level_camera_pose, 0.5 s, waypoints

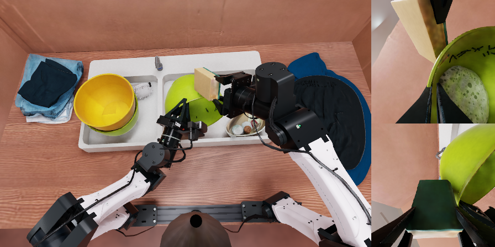R 61 518 316, -64 45 62, -3 80 -61, 55. L -24 583 302, 36 -19 91, 49 87 -1, 5. Camera 887, -3 93 38, 100 4 0
R515630329436545562497580439055 L494646325536481591549587499005

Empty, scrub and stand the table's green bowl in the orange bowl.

R518630322438545564496580440014 L494645326535481591548588500000
